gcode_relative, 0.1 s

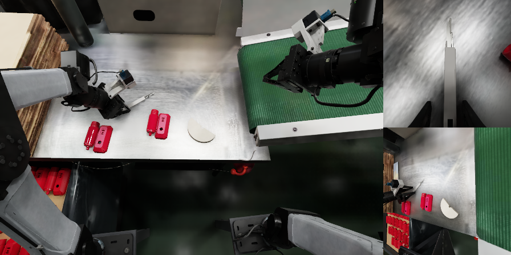R 320 -212 252, 49 42 -76, -7 -85 -52, 0. L 422 173 15, 27 -44 -86, -85 -52 0, 40. Camera 57 5 577, 43 -9 -90, -10 -99 5

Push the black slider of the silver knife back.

T2 G91 G1 X0.1 Y-0.5 Z0.2 A0.0 B0.0 C0.0 S35.4
